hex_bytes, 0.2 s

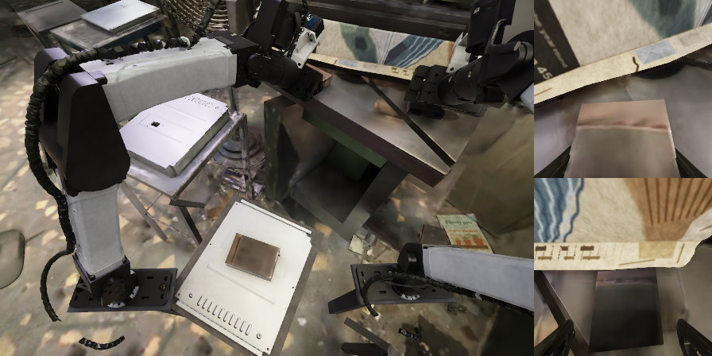R 362 307 421, 26 69 67, 94 0 -35, 92. L 102 331 510, 61 55 58, 69 0 -73, 74. Camera 563, 1 83 56, 100 -1 0

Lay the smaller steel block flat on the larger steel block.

8008008008008008000008648167A27FD834801658
